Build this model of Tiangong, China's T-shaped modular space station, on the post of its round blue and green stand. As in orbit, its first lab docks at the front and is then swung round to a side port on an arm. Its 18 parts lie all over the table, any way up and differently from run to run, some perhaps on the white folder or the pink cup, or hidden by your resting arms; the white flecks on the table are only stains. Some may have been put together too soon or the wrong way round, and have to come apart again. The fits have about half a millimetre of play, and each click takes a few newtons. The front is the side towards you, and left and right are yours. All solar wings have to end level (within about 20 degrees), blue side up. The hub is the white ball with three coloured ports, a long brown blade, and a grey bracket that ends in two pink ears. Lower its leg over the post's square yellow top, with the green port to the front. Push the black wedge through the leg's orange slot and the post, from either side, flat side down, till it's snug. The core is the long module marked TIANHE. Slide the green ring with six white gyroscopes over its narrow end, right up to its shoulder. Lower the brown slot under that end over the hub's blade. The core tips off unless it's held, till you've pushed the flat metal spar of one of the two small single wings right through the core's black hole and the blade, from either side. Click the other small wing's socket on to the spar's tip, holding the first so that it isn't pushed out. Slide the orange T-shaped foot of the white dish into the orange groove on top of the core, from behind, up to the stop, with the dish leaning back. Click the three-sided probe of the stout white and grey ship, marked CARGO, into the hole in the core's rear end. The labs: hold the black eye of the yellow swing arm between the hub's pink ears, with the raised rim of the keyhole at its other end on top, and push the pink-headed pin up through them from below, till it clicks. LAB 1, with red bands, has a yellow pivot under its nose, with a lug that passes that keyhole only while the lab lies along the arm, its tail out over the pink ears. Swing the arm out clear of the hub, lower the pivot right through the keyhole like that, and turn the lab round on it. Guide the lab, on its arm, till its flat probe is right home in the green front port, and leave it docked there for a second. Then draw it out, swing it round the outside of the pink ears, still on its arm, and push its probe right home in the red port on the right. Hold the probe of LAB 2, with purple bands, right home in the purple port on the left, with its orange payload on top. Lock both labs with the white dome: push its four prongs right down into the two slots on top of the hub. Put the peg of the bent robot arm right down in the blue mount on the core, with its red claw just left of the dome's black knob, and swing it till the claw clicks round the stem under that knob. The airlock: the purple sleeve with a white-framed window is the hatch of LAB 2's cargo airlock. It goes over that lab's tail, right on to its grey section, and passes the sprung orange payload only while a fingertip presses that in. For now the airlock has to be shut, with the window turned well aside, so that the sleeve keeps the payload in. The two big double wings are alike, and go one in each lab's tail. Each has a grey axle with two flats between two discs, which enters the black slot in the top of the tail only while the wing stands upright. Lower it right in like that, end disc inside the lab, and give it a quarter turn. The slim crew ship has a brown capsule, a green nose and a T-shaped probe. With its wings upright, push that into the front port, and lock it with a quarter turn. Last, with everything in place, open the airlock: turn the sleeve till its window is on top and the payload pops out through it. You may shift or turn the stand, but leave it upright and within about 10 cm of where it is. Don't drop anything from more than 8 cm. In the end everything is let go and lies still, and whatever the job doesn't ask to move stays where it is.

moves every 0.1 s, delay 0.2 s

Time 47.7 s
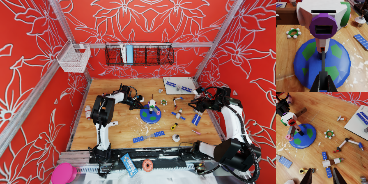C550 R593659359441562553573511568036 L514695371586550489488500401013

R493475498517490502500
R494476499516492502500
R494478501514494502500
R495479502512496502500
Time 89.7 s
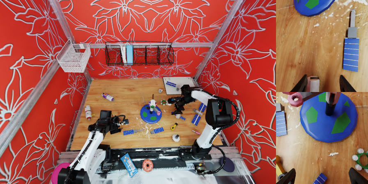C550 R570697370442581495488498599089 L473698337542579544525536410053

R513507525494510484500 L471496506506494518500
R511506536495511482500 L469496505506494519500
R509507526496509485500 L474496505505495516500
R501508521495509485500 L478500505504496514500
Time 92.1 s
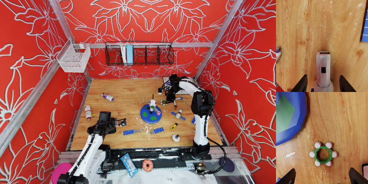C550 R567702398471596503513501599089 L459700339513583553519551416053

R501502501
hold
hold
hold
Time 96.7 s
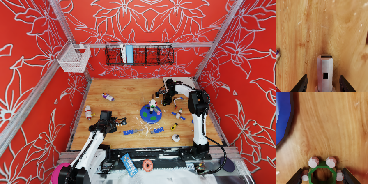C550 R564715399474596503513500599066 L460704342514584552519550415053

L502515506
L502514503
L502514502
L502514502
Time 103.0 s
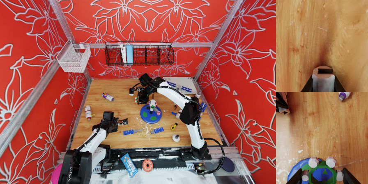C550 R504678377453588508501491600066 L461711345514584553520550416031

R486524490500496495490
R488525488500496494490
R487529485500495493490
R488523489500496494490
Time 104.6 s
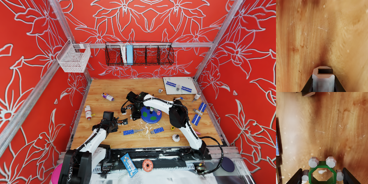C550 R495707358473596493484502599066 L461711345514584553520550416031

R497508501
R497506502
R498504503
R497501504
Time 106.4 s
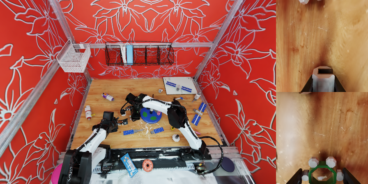C550 R494710358474596495483501599066 L461711345514584553520550416031

R500504500
R501507501
R501509501
R502512500
R503515499498500500490
R505518498
R505516498
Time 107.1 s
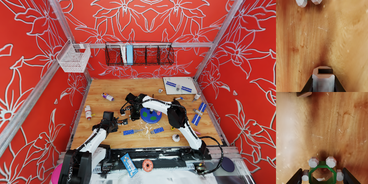C550 R492711358472596496483499599066 L461711345514584553520550416031

R504513498
R503509498
R504507497
R505507497
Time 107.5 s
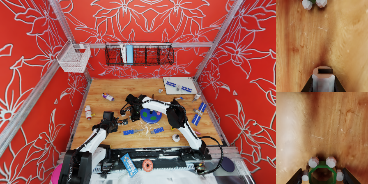C550 R493713358472596496483499599066 L461711345514584553520550416031

R505507497
R504505497
R502502497
R501501498
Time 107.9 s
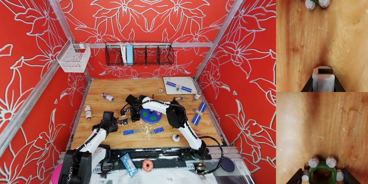C550 R493714358473596495483500599066 L461711345514584553520550416031

hold
hold
hold
hold
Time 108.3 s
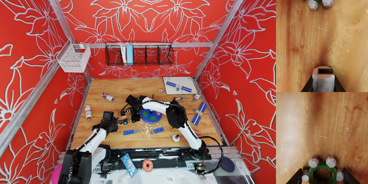C550 R493715357473596494483502598066 L461711345514584553520550416031

R500499501501501500514
R500499501501501500514
R500499501500501500513
hold
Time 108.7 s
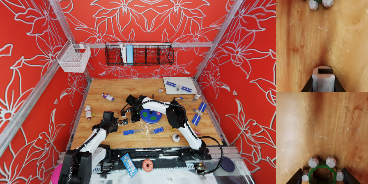C550 R493715357473596494482502598072 L461711345514584553520550416031

R500498501
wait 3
R502491501
R505483502
R508469502500502500500
R510456503500502501500
R510443502498506503500 L500495500
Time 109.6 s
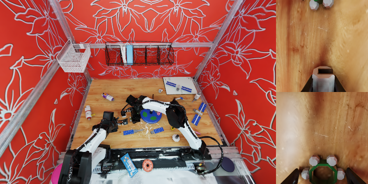C550 R494715357474596493483503598078 L461711345514584553520550416031

R510434500497509505500 L501488500
R509437497496510505500 L501486500
R512435493492514505500 L507474500502503498490
R514434490488517505500 L513462502505506497490
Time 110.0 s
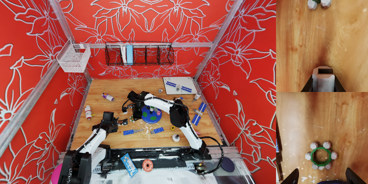C550 R497704359473596492489505599078 L461712344514585551520548415031

R518432488485521506500 L525451500510512493490
R520429487484523506500 L535449496511516490490
R521430483484523506486 L541452489511519488490
R519432482483523506486 L545453485510521487490
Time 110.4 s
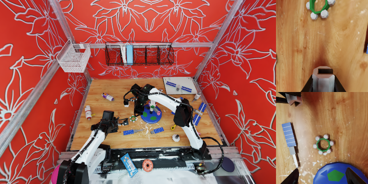C550 R501689359468594488505514599078 L464703342519583553516550415031

R520437479482523505492 L546451485511521486490
R520441479481523505500 L547448486511521486490
R522445478481523506500 L547447486512521485490
R522446477482522508500 L547444487513520484490
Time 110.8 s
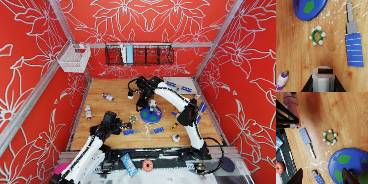C550 R506672357460590484527528592066 L477693336538576552503555417031

R521447477485522511500 L547443487513520483490
R520450476486522513500 L547441487514520483490
R517458477486520512500 L546440489514519482490
R512463483487518512500 L545438491515518482490
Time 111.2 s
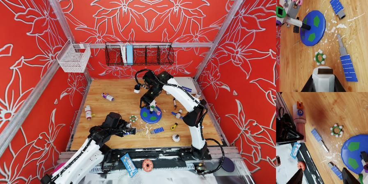C550 R513659353451585480545544578066 L490683329556568547492561421031

R506471489489515511500 L539442496515514482490
R506478489488513508500 L539441496515514482490
R507479487486513506500 L540440495515515481490
R506479487488511506500 L538440496514514482490
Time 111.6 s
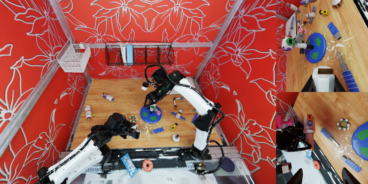C550 R519650348442579480555557561066 L500675323569560539484566427031

R509479485486511504500 L540436494515515480490
R511480483484511503500 L541434493515516479490
R510483484485509502500 L538436492515515480490
R511485483483509501500 L539434491515516479490
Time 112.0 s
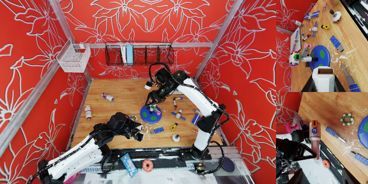C550 R521646346437575478561565546066 L509668320578554532479571432031

R510486482484509501500 L538434491516516479490
R510486482485509501500 L536434490516516479490
R508486484489506502500 L528440494515512481490
R507488485490505502500 L524443494514511481490
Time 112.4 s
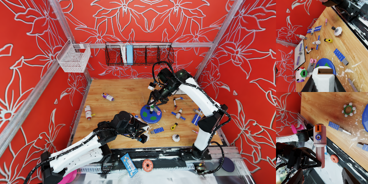C550 R524645344436572473566569529066 L518662317585547523476574437031

R506491486491505503500 L522444495514510481490
R506493486492505502500 L522445494514510482490
R506492487494504503500 L521447495513510483490
R504490490496503504500 L519448495513509483490
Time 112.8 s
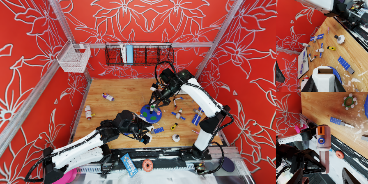C550 R526644341435570470569571517066 L523658315589542517475577442031

R503490492497503504500 L517449496512508483490
R502491493497503504500 L516451496512507484490
R501492493497502504500 L515451496512507484490
R502492493497502504500 L515450496512507484490
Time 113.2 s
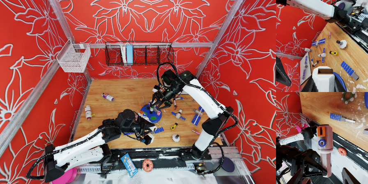C550 R528644339434569469570571510066 L526655314591539514474579445031

R501492495499501504500 L513453497512506484490
R501491495500501504500 L511455498511505485490
R500491496501500504500 L509457499511505486490
R500491495501500504500 L509458499510504486490
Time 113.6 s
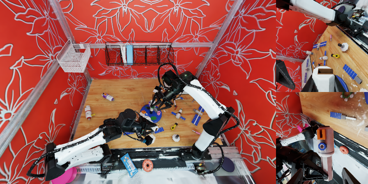C550 R529644339434568468570571506066 L528653313592537511474581447031

R500492496501500504500 L509458500510504486490
R500492496501500504500 L508459500510504486490
R500493497501499503500 L507462500509503487490
R499495498 L505471500507502490490
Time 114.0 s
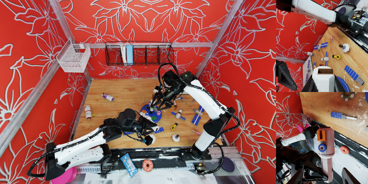C550 R529643338433567468569572506066 L529651313593535511475582448031

R499498499 L503482501505501493490
L502490501503500496490
L501495501
L500498501
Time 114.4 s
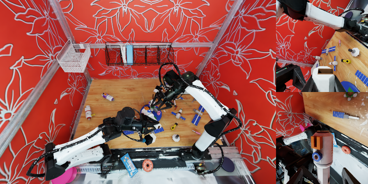C550 R529642338432566469568573506066 L531643313596526510481587455031

hold
hold
hold
hold
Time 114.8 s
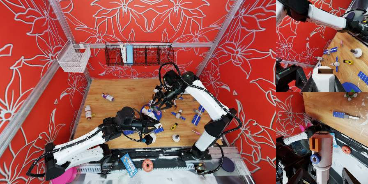C550 R529641338431566469567574506066 L531642313597524510483588456031

hold
R500502501
R494507498
R488512495
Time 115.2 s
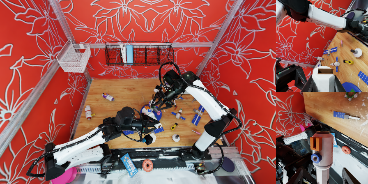C550 R529641337431566469567574507066 L531642313596524510483588456031

R483518494
R481519492
R485512495
R488508498502503502500
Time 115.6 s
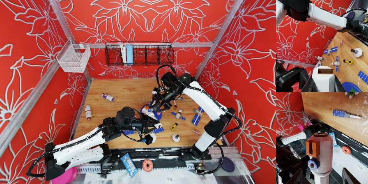C550 R526645336433566466568573506066 L531642313596524511483588456031

R490506499503503501500
R491507499502503501500
R492505499502502500500
R494505499502502500500
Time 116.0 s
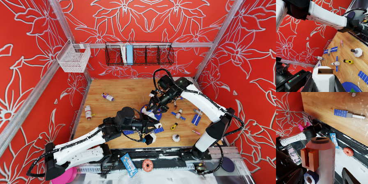C550 R522649334432565466567574505066 L531642313596524511483588456031

R494505499503502500500
R494507498502502500500
R493507497503502500500
R495505499503502500500
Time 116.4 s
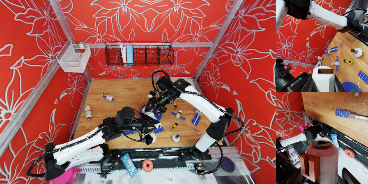C550 R520650333431564466567574505066 L531642313596524511483588456031

R497503500503502499500
R499501502503502499500
R500501502503502499500
R500501501503502499500
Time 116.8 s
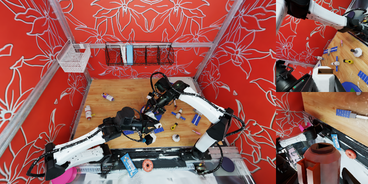C550 R518651332431564465567574505066 L531642313596524511483588456031

R500501501503502499500
R500501501503501499500
hold
R501502501501501500460
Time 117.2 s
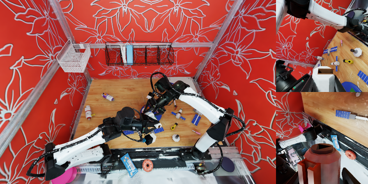C550 R518651333431565467567574505066 L531642313596525511483588456031

R501502500500501500460
R500501499500500500460
R500500500500500500460
R500500500500500500460
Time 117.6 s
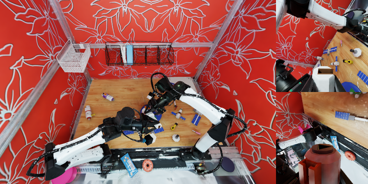C550 R518652333431565468567574506049 L531643312596525510482588456031

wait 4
R494498511497504499490 L500499500500500499514
R487496523495509499490 L500499500500500499514
R480495535493513499490 L500500500500500499513
R475496543490516500490 L501503500
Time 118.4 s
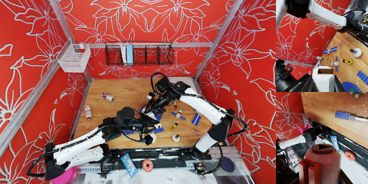C550 R518652333431565469568573504049 L531642312596524510483588456037

R477497539491515501490 L501508500
R478499542490516502490 L495507501498500503500
R478500543490517503490 L488505502498499503500
R478499541492515503490 L486505501498500503500
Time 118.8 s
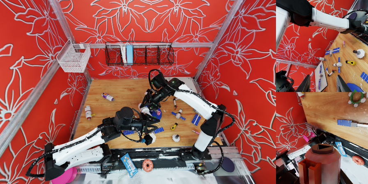C550 R511652343429565473570571490049 L531640312597522511485589457044

R478503543491515504490 L479503500498500503500
R478505545491516504490 L475504498498501504500
R480505542492515505490 L475505497498502505500
R480509543492515505490 L474505500496502507500
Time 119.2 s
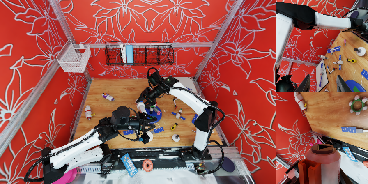C550 R506655353426564478567569473049 L526638314597521513487589457044

R480510544492515506490 L473506503494501510500
R480510544492514506490 L474509504493501511500
R481513545492514506490 L473513505491501512540
R482515545492515507490 L472518507489501513540
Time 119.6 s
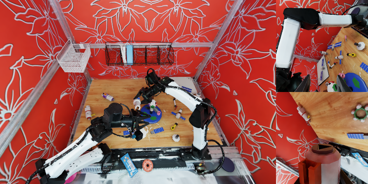C550 R501660363423562483562565456049 L518635317596522517487589456044

R483515543493514507490 L472519508487501513526
R484518543493514508490 L472520508485502513505
R485524543493514507490 L473526508482502513500
R486526541493513507490 L474527507482502512500
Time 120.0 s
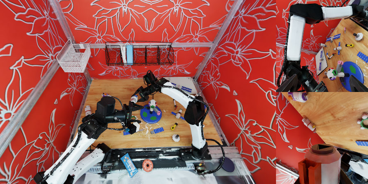C550 R496667373420559488554561442049 L508633323593529523485586452087

R490519531495509506490 L473530506480501510500
R494510521498505505490 L472529506479501508500
R497501514500503504490 L474527504480501506500
R498497511501501504490 L476529503478501504500
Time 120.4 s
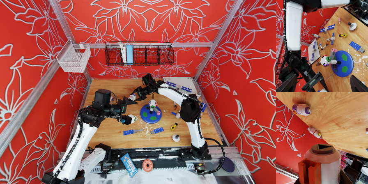C550 R493675381418557493545557432049 L499637332587542525480578441088

R498498509501501504490 L477531502477500502500
R499499509502501503490 L478528501478499501500
R499499508501500503490 L480529501478498499500
R499501505 L482531501477497498500
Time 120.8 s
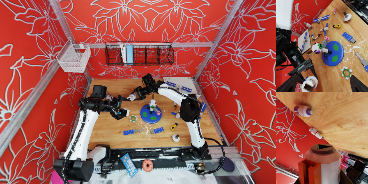C550 R492675383417555495543558431049 L489646340582552523479566427088

R499502501 L485531500478497497500
R498499499 L488535500477496496500
R498495498 L489540500476495495500
R498494498 L490544500476494494500
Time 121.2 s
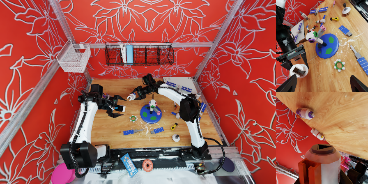C550 R492676385417555496542558430049 L482654346579557521483555418088

R498495499 L492547501476493494500
R499495499 L495548501477493493500
R499496500 L497547500477492493500
R499496500 L499549500476491492500
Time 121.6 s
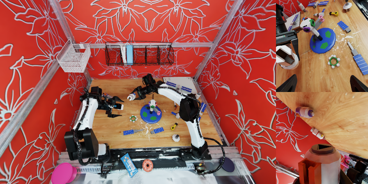C550 R492676384416554495542558430049 L477666350579558518489542410088

R499497500 L501549499477490491500
L503549498477490490500
L507548497478490490500
L511547497479490489500
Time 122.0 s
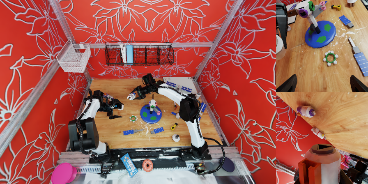C550 R492675384416553495542559431049 L476680354579559516498530405088

L513542495481491489500
L515537494482492488500
L517531492484494489500
L517526490486495489500
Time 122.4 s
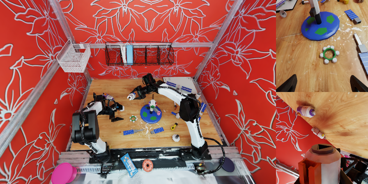C550 R492675384416553495542559431049 L476695357580557517509517402088

L516522487486496490500
L512515485488498491500
L513512484488499492500
L514511482488499492500
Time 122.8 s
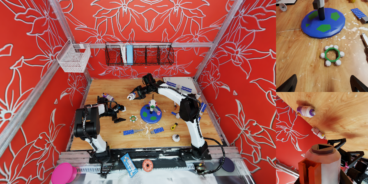C550 R492675384416553495542559431049 L479702360581555519515513402088

L516513479487500492500
L515514478487500492500
L514514479487500492500
L513514479487500493500
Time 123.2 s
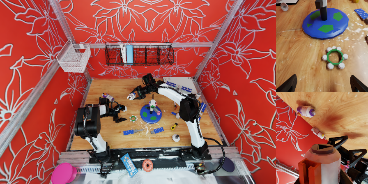C550 R492675384416553495542559431049 L481704361581554521517513402088

L513513479487501493500
L510510479488501493500
L508509478488501494500
L507508476488501494500
